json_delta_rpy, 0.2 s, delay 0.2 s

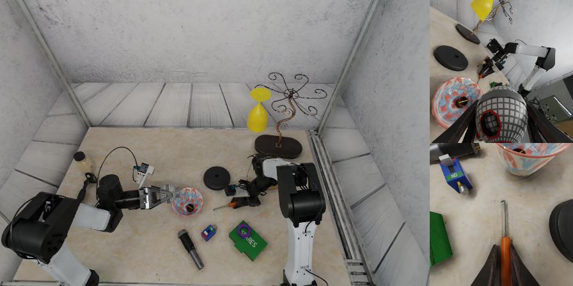R 328 -147 14, -18 62 -76, 95 30 3, 22. L 285 87 157, 19 -98 -6, -56 -15 81, 64. Camera -131 -80 895, 66 2 -75, 2 -100 -1

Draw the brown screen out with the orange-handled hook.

{"right": {"position": {"x": 0.3, "y": 0.3, "z": 0.0}, "grip": 0.17}, "left": {"grip": 0.56}}
